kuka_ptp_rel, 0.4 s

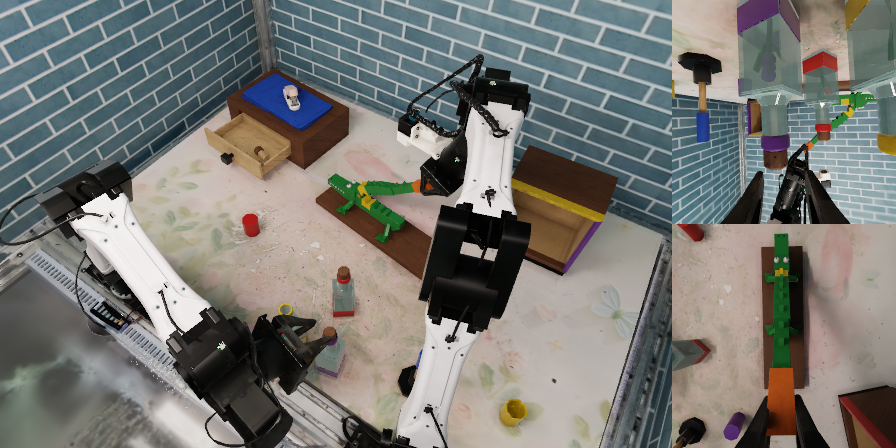R joints 18 120 123 -82 -21 -61, 397 -110 205, 5 40 -91, 99 -15 -1, 18. L joints -100 112 81 -53 -63 98, 77 -93 147, 86 -21 -46, 25 97 4, 34. Camera -164 -296 817, 51 35 -78, 57 -82 0

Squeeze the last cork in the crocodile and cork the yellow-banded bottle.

R: GRIP(13.9)
L: PTP_REL {A1 3.43, A2 -8.50, A3 1.01, A4 -14.93, A5 16.76, A6 -23.18}
L: GRIP(34.3)
